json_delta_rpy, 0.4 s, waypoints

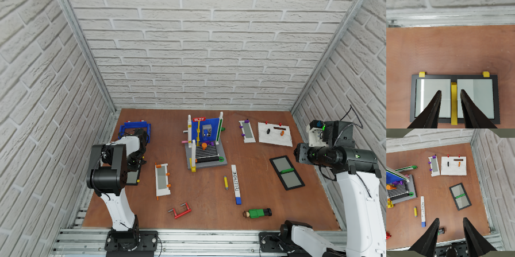R 248 -339 291, 56 -7 -83, -14 -99 -1, 42. L 316 392 30, -2 49 -87, 100 0 -2, 33. Camera -121 68 897, 62 0 -78, 1 -100 1

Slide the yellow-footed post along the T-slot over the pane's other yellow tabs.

{"right": {"position": {"x": 0.1, "y": 0.0, "z": 0.0}, "grip": 0.49}, "left": {"position": {"x": 5.5, "y": 3.3, "z": -9.2}, "rotation": {"roll": 0.0, "pitch": -1.5, "yaw": 0.0}}}
